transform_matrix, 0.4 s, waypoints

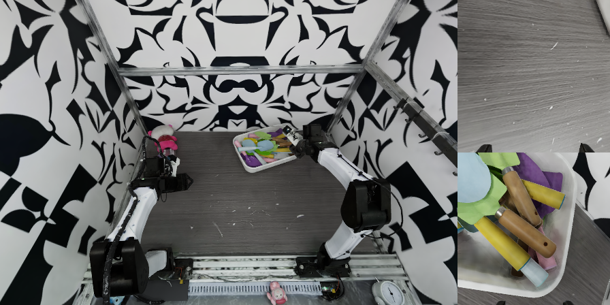R 491 -267 177, 71 1 -70, 49 -72 49, 39. L 308 249 146, 50 -42 -76, -10 -90 43, 60. Camera -120 64 884, 63 -1 -78, -1 -100 0
right matrix: 0.498 0.494 0.712 0.491 0.695 -0.718 0.012 -0.267 0.518 0.490 -0.702 0.177; gripper: 0.039
left matrix: 0.858 -0.102 0.504 0.308 0.137 -0.899 -0.415 0.249 0.495 0.426 -0.757 0.146; gripper: 0.060

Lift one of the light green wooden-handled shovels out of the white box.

right matrix: 0.269 0.799 0.538 0.542 0.916 -0.385 0.114 -0.238 0.298 0.462 -0.835 0.167
left matrix: 0.999 -0.006 0.032 0.242 0.015 -0.781 -0.624 0.189 0.029 0.624 -0.781 0.169
